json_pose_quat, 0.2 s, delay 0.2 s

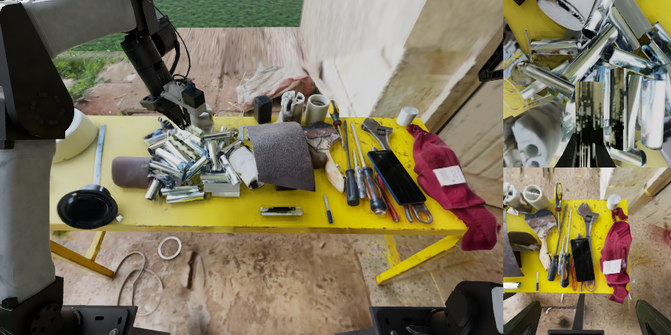R 272 -357 299, 47 0 -88, 1 -100 0, 92. L 407 167 91, -17 -30 -94, -83 56 -3, 16. Camera -15 1 463, 61 1 -79, 0 -100 0
{"right": {"position": [0.272, -0.357, 0.299], "rotation": [0.001, -0.971, -0.002, -0.240], "gripper": 0.092}, "left": {"position": [0.407, 0.167, 0.091], "rotation": [0.148, 0.458, -0.872, 0.095], "gripper": 0.016}}

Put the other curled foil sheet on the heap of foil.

{"left": {"position": [0.406, 0.169, 0.080], "rotation": [0.150, 0.453, -0.873, 0.102], "gripper": 0.010}}
